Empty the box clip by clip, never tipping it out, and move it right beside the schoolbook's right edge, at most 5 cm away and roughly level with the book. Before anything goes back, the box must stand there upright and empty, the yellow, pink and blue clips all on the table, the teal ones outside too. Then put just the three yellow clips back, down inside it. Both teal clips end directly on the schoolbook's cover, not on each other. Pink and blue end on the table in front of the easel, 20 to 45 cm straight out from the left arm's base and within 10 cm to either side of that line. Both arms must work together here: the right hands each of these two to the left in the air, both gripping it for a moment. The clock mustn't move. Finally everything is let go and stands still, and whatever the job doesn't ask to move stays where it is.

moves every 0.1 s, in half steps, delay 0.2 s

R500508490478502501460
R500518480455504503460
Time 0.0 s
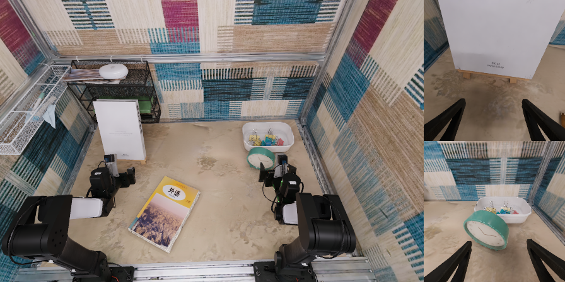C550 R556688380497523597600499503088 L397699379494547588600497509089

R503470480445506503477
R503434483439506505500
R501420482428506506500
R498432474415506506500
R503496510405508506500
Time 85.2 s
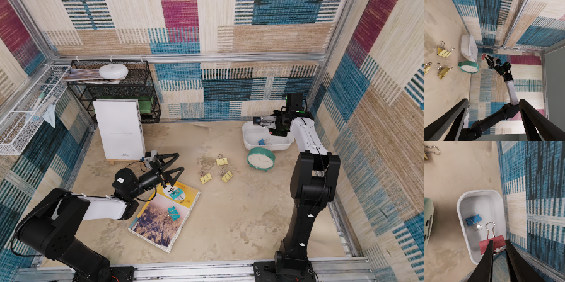C550 R553674419473572564508435576018 L466662364584493555489401505081

R353438439568442512490 L513486498498508494500
R358440426568442512490 L509490498501506494500
R363442415568442512490 L507490500502504496500
R367446407569442513490 L507492500
R370448402569444513490 L507490500
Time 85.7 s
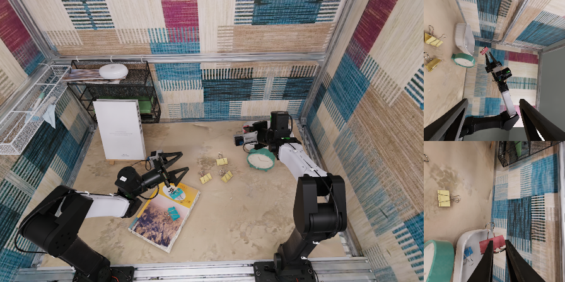C550 R525665402445545570490413549018 L469660364586491550484402510081

R371450399569446513490 L507492500
R373452395568446515490 L504496499
R385458401562452514490
R397464407557456513490
R419474423547466510490
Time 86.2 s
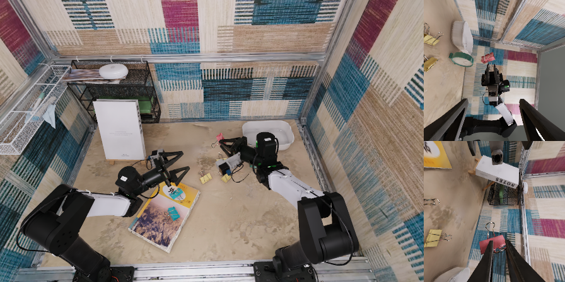C550 R499659381419518556487402512018 L470659364587490549483402509081

R431480434540472510490
R453492453528480507490
R466504468516486505490
R481514484508492501490
R488520494
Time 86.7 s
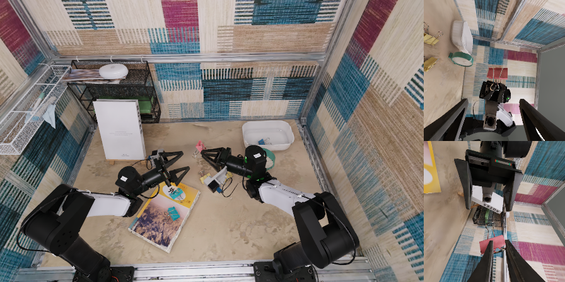C550 R484654366408501539493401485018 L470659363587489549483402509081

R492524496
R493526498
R493526498
R493526498
R494524499
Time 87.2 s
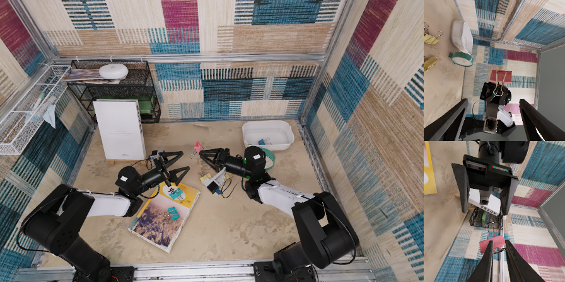C550 R483653365407500538493402483018 L470659363587489549483402509081

R496516501
R498506501
hold
hold
hold
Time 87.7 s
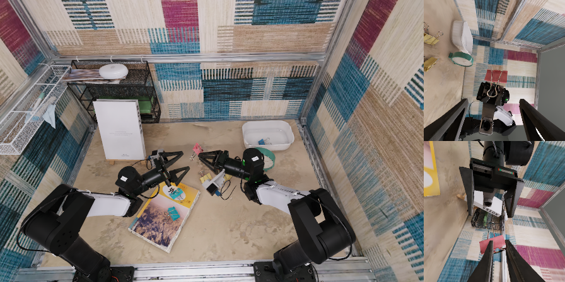C550 R482656365407500537493402483018 L470659363587489549483402509081

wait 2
L509486513507496485500
L521472525513490468500
L542476541510490466500
L528470531509490471500
L505460521510490480500
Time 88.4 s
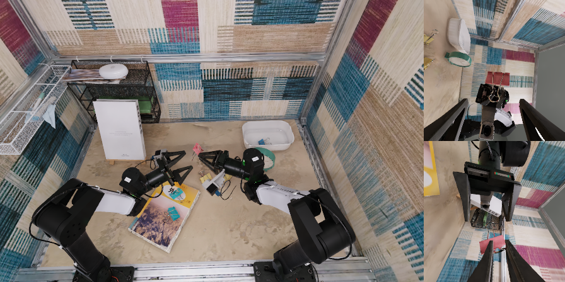C550 R482656365407500537493402483018 L475662366586483549476403509081

L487462509509490486500
L488476507506492491500
L489484506502494493500
L491486504502496496500
L492490503
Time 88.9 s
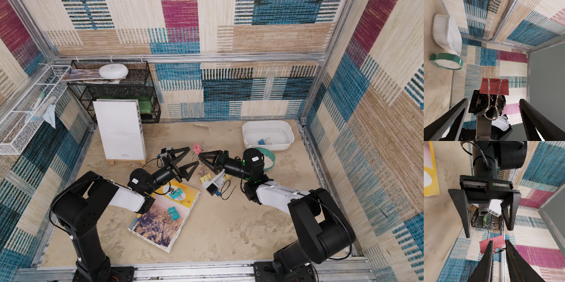C550 R482656365407500537493402483018 L477658368583476550469405504081

L494492502
L496492501
L497492500
L499494498
L499494498
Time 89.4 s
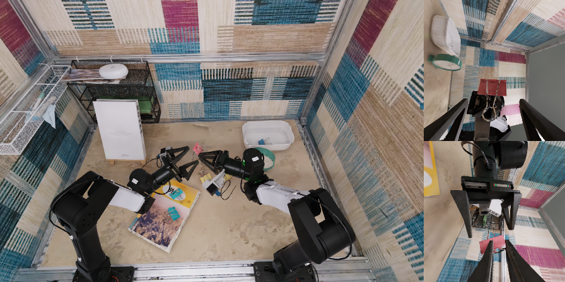C550 R482656365407500537493402483018 L477657368582475551468405504081

L499494498
L499494498
L499494498
L499496498
hold
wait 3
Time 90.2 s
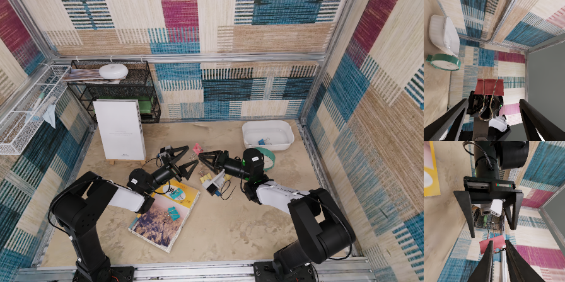C550 R482656365407500537493402483018 L477657368582474551468405503081

L510502507
L521502515502502503500
L533502521504502505500
L538512524502502509500
L537532523497502512500
R497502492 L536536518497504512500
R492502486498492501490 L531536512496504511500
R490502483498490501490 L526536508494504509500
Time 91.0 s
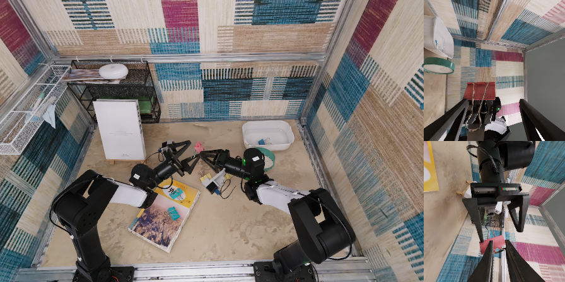C550 R484656367409500541492402483018 L479652372582471550467406499081

R489502481498490501490 L524536505494502509500
R489502481498490501490 L524534505494502509500
R489502481498490501490 L524534505494502509500
R489502481498490501490 L524534505494502509500
R489500481498490501490 L524534505494504509500
R487500482498490501490 L524534505493502508500
R487500482498490501490 L524534505493502508460
R487500482498490501490 L524534505493502508460
R490504483496490501490 L518522504495502506460
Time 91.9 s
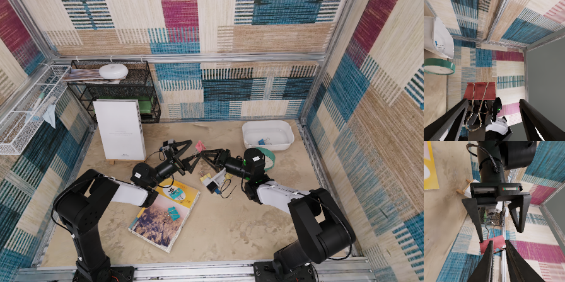C550 R484656368409500542492402482018 L480653372582472549468405499071

R490504483496490501490 L511504504500502503460
R487500482497488500490 L511506502500502503465
R487502482497488500490 L511506502500502503466
R487502482499488498490 L510506500500502503466
R487502482499488498490 L510506500
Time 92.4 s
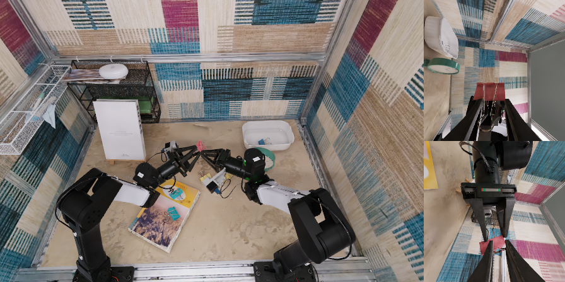C550 R484656368410499543493402483018 L481656373583474550470405500035

R487502482499488498490 L510508500
R487502482499488498490 L510506500
R489502481499488498490 L510508500
R487502482499488498490 L510508500
R487502482499488498490 L510508500
R487502482499488498490 L510506500
R487502482499488498490 L510508500
R487502482499488498490 L494512492495502504540
R487502482499488498490 L480516483494502505540
R487502482499488498490 L475518479494502505540
R493498490 L471516477495502504513
R514494519503510500490 L479506481498502501508
R519494529503516500490 L481500487
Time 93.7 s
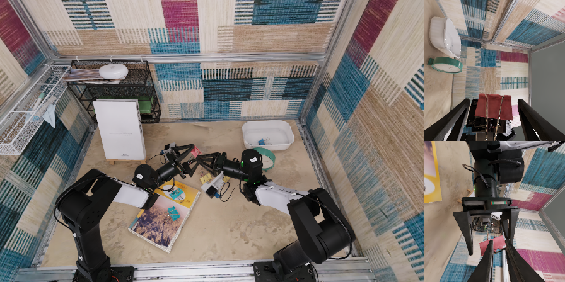C550 R480657362405501532494401484018 L480658371583476550471404502078

R516494528503516500490 L486494488
R515494524503514500490 L486494488
R510494517503510500490 L486494488
R506494511503506500490 L486496488
R501494504 L488494491
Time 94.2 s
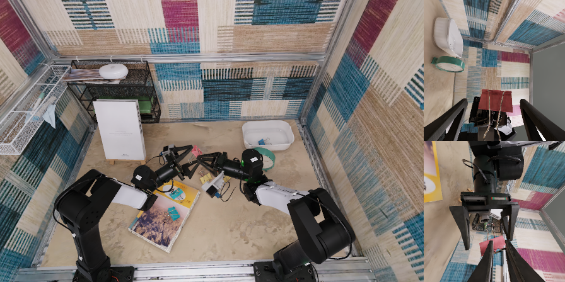C550 R481657363406501534493401485018 L479659371584477550472404503083

R501494502 L494494495
R500494500 L498496497
R499494498
R499494498
R499494498
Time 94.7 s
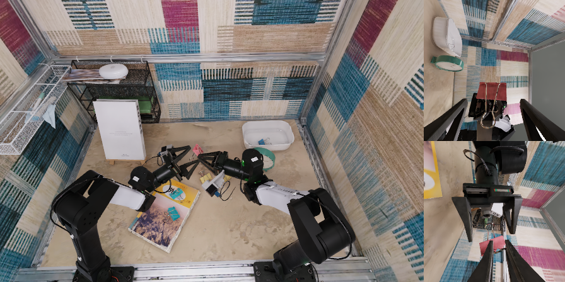C550 R482657365407501537493401485018 L478658369584476549472404502083

R499494498
R499494498
R499494498
R499494498
R500494500
R500494500
R500496500
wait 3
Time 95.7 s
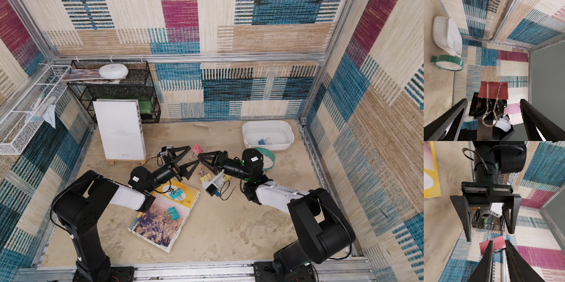C550 R482657365407501537493402484018 L478658369584476549472404503083

L505500504
L511498504
L520496510
L528494514503500500500
L529492519
L530498517
L525510517
L520518517
L517522517
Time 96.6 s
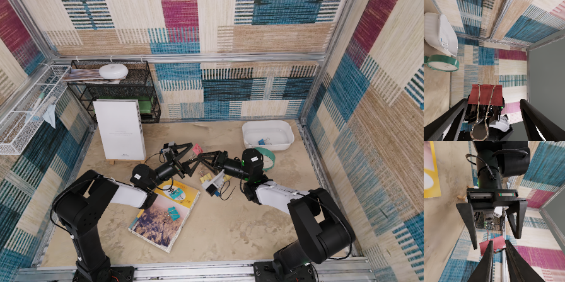C550 R482657365407501537493402484018 L480654370584474547470405500083

L515522517
L513522515
L514520512
L514520512
L513518511
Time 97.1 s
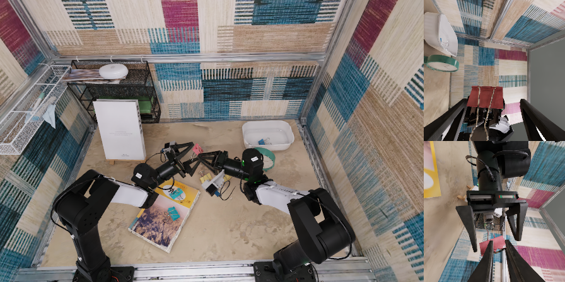C550 R482657365407501537493402484018 L481655371584474548470405501083

L506510508
L501502504
hold
hold
L500498500502500499460
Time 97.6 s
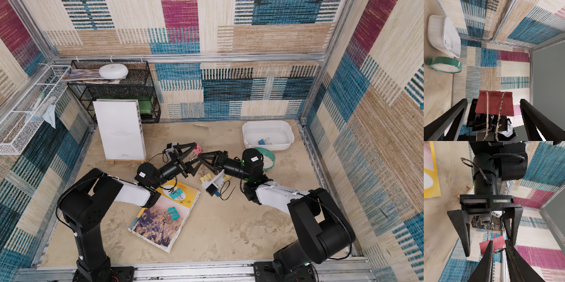C550 R482656365407500537493402484018 L483657372584476549472404502083

L500498500502502499460
L500498500502502499460
L500502497499502498460
L500502497499502498460
L499502498499502498460
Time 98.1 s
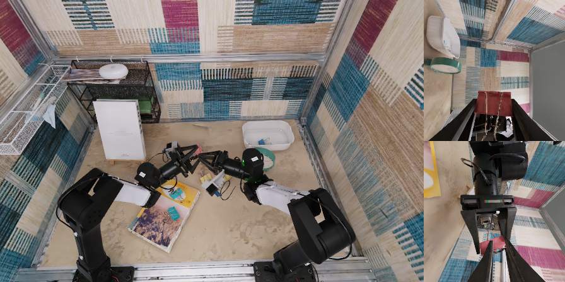C550 R482656365407501537493402484018 L483657372584476549472404501051

hold
hold
hold
hold
R500498500501500502527
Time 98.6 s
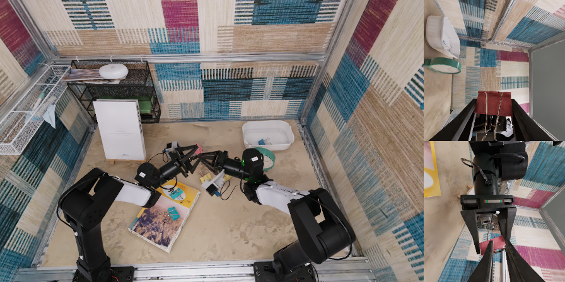C550 R482657365407501537493402484018 L483657372584475549471404501051

R500498500501500502528
R500500500500500500522
R500506500 L500496497
R500508500 L500496497
R500508500 L500496497
R500508500 L499496498
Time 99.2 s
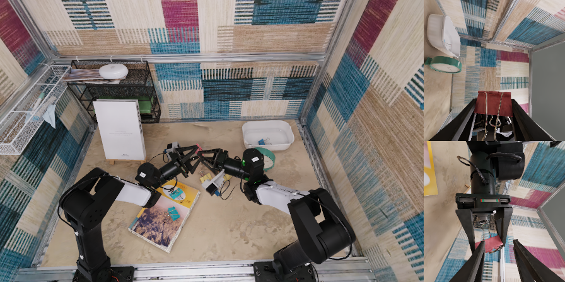C550 R482655365407499537494402482044 L483658373584476549471404503051

R500508500 L499496498
R500506500 L499496498
R512508493494498499500 L485508493496498505490
R527510485494494499500 L473520490490498510490
R559522496484502495500 L439548488483486525490
R586538509471510491500 L409566495480472534490
R612548541451530484500 L376590497477452557490
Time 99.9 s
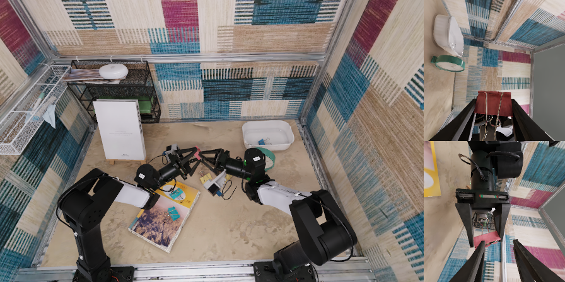C550 R485656365407501537493402484044 L481661371584480550474404506051

R625560565435544479500 L357608498474440576490
R629558581427552475500 L345612495469438590490
R631550590427556472500 L339618494464442599490
R630554588427556469500 L338630485451450606490
R631570587425556469500 L334646473437458611490
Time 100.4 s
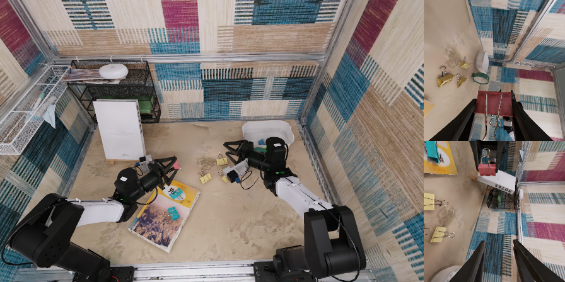C550 R509658378420520557485402513044 L458671369567513573504401514051

R632594584421556466500 L335640465427470613490
R634604578420556465500 L334622461423480611490
R632608572420554465500 L338604458419492606490
R630610566421552464500 L340600454417500603490
R624622558422550465500 L346598457411508595490
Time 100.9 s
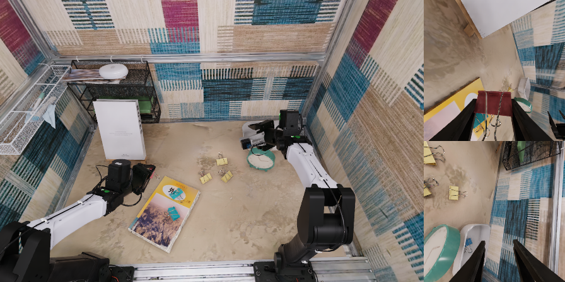C550 R534661400450555567483418554044 L430688370526565571550428548051

R618634549422550465500 L352588460410514586490
R598644535426544470500 L375580475425514567490
R579644524430538472500 L397574484442512550490
R558632507441530477500 L429566481464508532490
R542618499449524481500 L449556485480504520490
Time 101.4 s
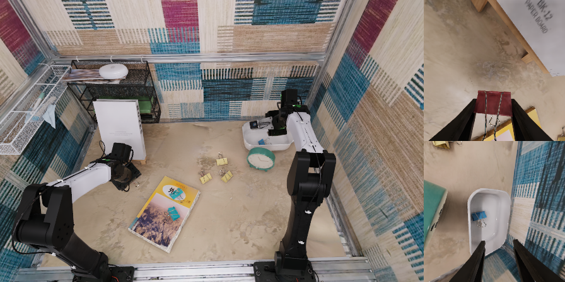C550 R557680420485586549492450586044 L404707371486594532574488566051

R525590494463516487500 L468538484489502513490
R517570500474510492500 L475534479490500510490
R508552491480504497500 L479528475487500509490
R503542490484502499500 L482522476487498509490
R501540484484500499500 L482518476487498509490
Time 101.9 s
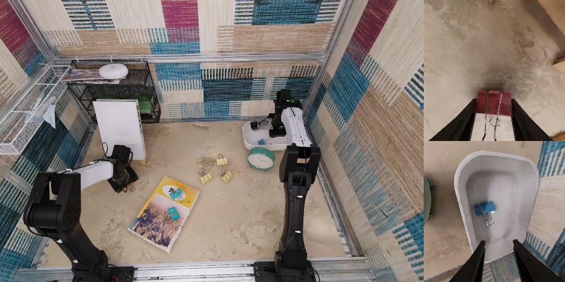C550 R563691424497593536498463593044 L400714371483595527576495565051

R499540486486500498500 L483518473487498509490
R501542487487500499500 L483518473487498509490
R501544487487500499500 L483518473487498509490
R499542488487500499500 L485518473488498507490
R499534488490500500500 L489516476488498504490
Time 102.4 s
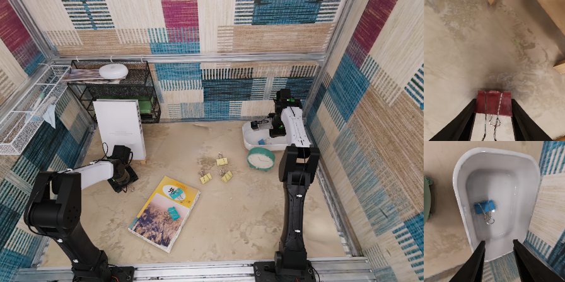C550 R564691424498594535498465594044 L399714371482594528576496565051

R498520491493500500500 L493516478490500503490
R498504497 L495516476488500501490
R498494501 L496514478490500500490
R500494503 L499514478490500500490
R499492506 L499514478490498500490
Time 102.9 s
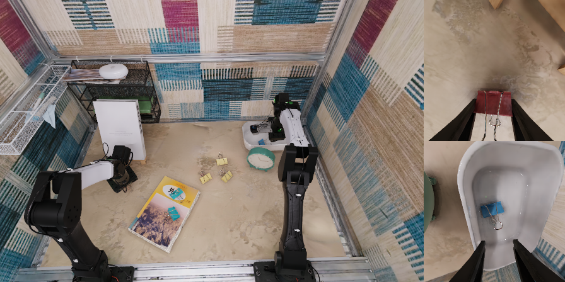C550 R564697422498596529499471596044 L398714371479594527576498565051

R499492506 L499514478490498500490
R499494506 L501514477490498497490
L502514479490500497490
L502514479490500497490
L502514479490500497490
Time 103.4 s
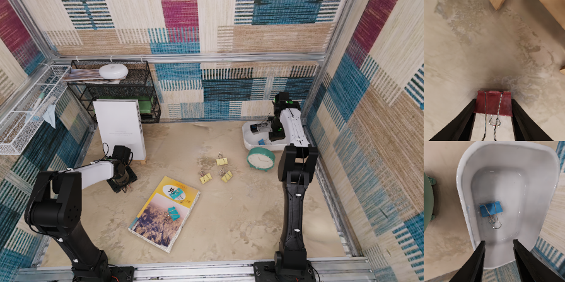C550 R564696422498595530499470595044 L398714371478594527576499565051

L502514479490500497490
L502514479490500497490
L502514479490500497490
L502514479490500497490
R498510507502500499500 L503506483490500497525
R496520515 L502500489489500498525
R496532518504500499500 L503500490490500497522
R495542521 L506488508
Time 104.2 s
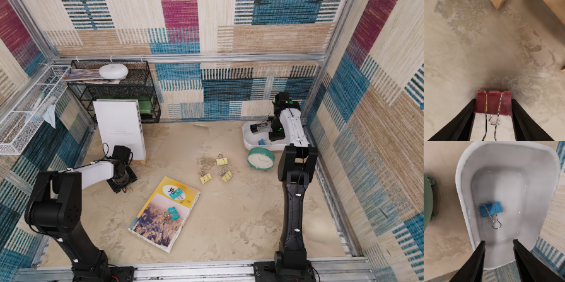C550 R564697422498595530499470595044 L397715370478594525576501565063

R496542518 L508468494496500498500
R499538518 L509450478490498497500
R499536516502500499500 L518412477493498498500
R498538511 L524378485
R498530507 L534360505513498498500
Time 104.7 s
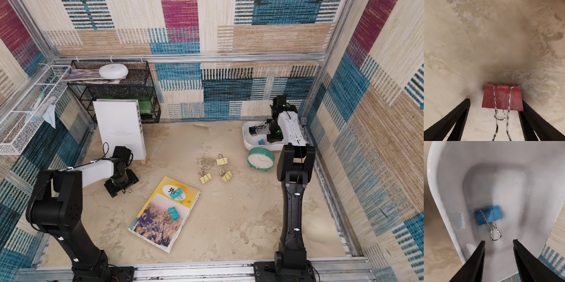C550 R563703425498595531499469595044 L397715365477596516575507566074

R499516508 L543360518520498497500
R498504507 L541392522519500496500
R499504506 L533418521518500497500
R500506503 L520440520516498498500
R500504500 L514448519516498498500
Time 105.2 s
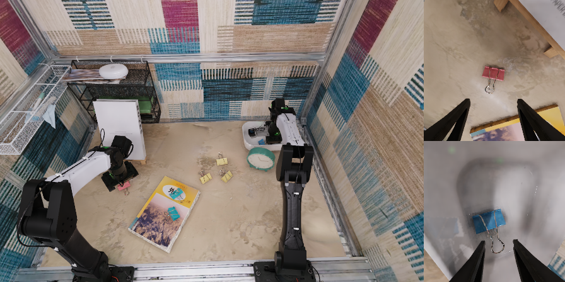C550 R563707426498595530499469595044 L402698364478596516576507565074

R500506500 L512450523519498499500
R499506498 L509450526520498497500
L510450527520498497500
L510450527520498497500
R501490504 L509456526519500499500
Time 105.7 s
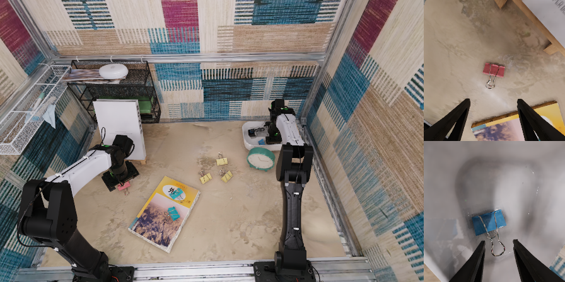C550 R563709426498595530499470595044 L403697363478597514576508565074

R500488503 L506472518513500501500
R501488502 L502490509
R501490502 L499500506
R501490502 L500502503
R501490502 L500502503
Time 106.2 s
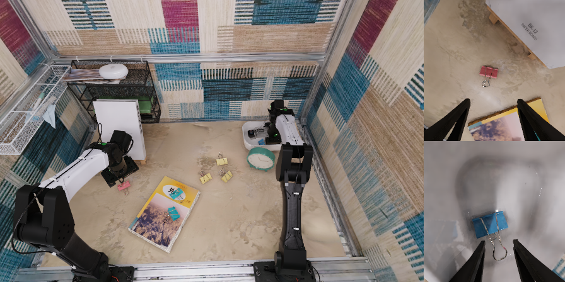C550 R563709426498595530499470595044 L404691366478595522575502566074

R501490502
R501490502
R501490502
R501490502
R501490502
R501490502
R501490502
R501490502
R501490502
R501492502
R501494502
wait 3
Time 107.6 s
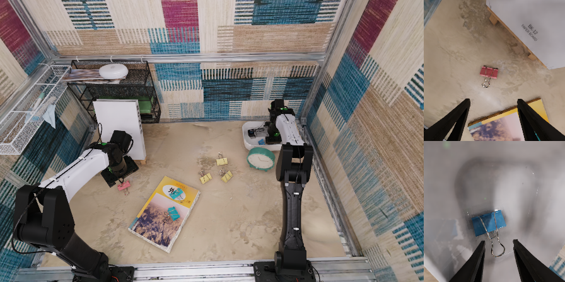C550 R563708426498595531498469595044 L404691366478595522575502566074

hold
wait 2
R500502500498500501460
R500502500498500501460
R500504500498500501478
R499512496496500501483
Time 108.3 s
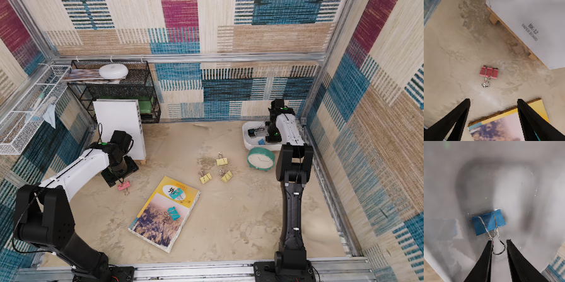C550 R563707426498595531498469595020 L404691366478595522575502566074

R499516496496500501483
R498514497496500501483
R499514498
R500514500
R499518498
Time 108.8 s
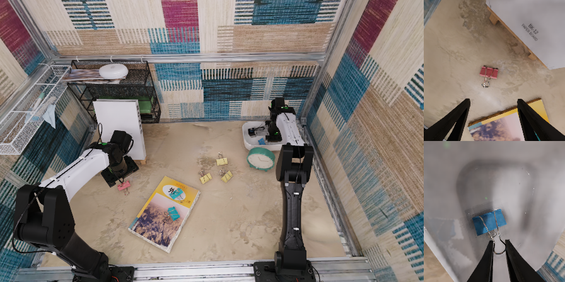C550 R563706426498595531499469595018 L404691366478595522575502566074

R499518498
R499518498
R499512498
R500504500
hold
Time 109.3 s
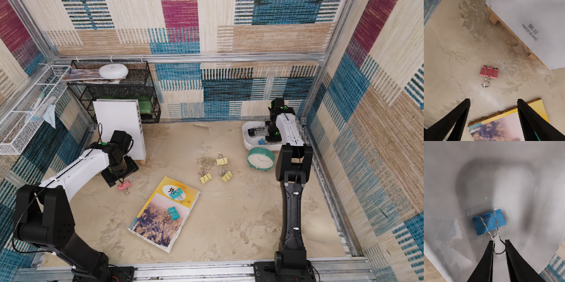C550 R563707426498595530499470595018 L404691366478595522575502566074

hold
R498486497 L528488511517496483506
R496472495501502502490 L558476525534492465506
R494440495507512510490 L602450524555494440500
R488414494512524516490 L632426517568496420500
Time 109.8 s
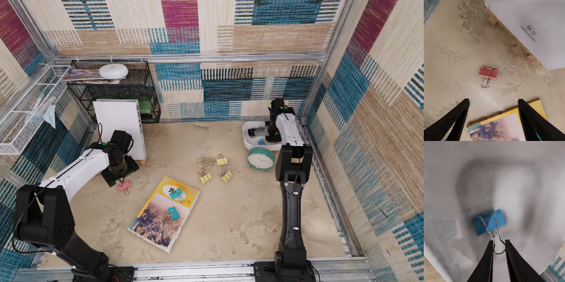C550 R563707426498596529499470596018 L405691368480595525575499566078

R482370499519548536490 L653404512574506405500
R475328503525570551490 L662390515577512396500
R455306496531582566490 L668388508572524392500
R438304486536586573490 L669386500567534391500
R414332457530586582490 L667380494563546394500
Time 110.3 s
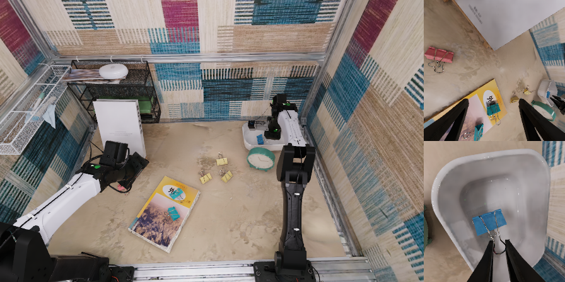C550 R560697425491594534525469592018 L427679368520578559561443554079

R396360447525584588490 L664372486560556396500
R376386440517578594490 L650372481558560407500
R366400440514572599490 L639376477556564417500
R367406437506568602490 L614402476546558434500
R373406435500566604490 L594422473536552448500
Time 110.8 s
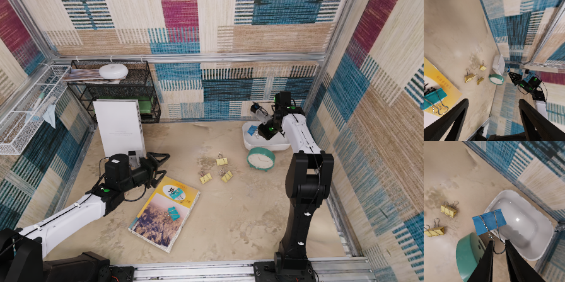C550 R544676411473583549579490561018 L455667366568533566525406522079

R374404436494560606490 L564442473527538465500
R373406432488556608490 L545458477519528476500
R373412429481550609490 L526462478515520484500
R375414425475544611490 L516466481513514488500
R377416424466538609490 L510466483513512491500
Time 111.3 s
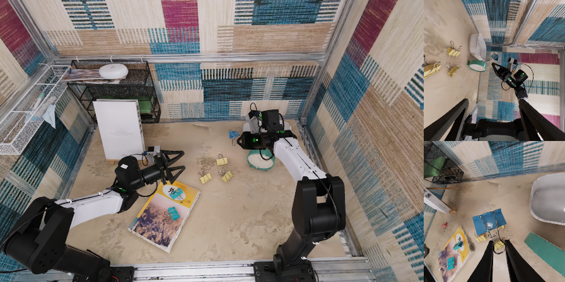C550 R520670393450568554586545523018 L469662366585509552506401508079

R380416422461534608490 L508468484511510492500
R389418427460526597490 L508472484511510494500
R399422430461520588490 L508476484511510494500
R420428445469514573490 L507478485509508496500
R434436451477508559490 L504482489506506495500
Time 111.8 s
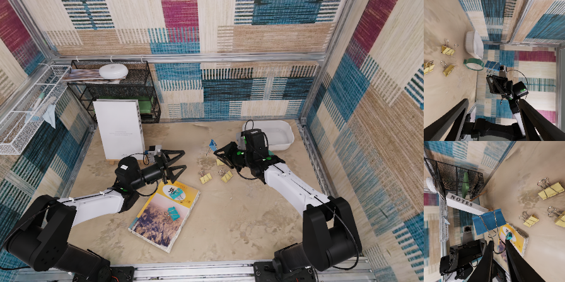C550 R496666374428549549548586484018 L469660365586506550503400506079

R455442466489504543490 L502490493
R469448475500502530490 L499494496
R484450485510502520490
R493452490515500514490
R498454494518500511490
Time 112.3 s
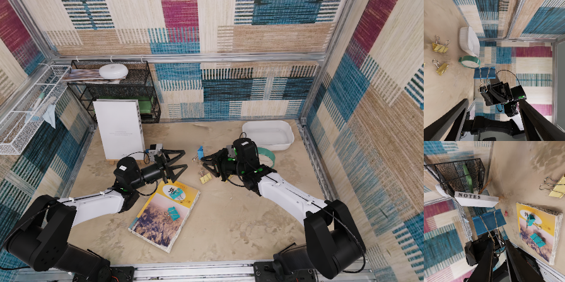C550 R485664366419540543524589462018 L470658364588502547501400502079

R499454496518500511490
R499456496519500509490
R499456496519500509490
R499460498518500507490 L498504501
R498474501514500505490 L498506501
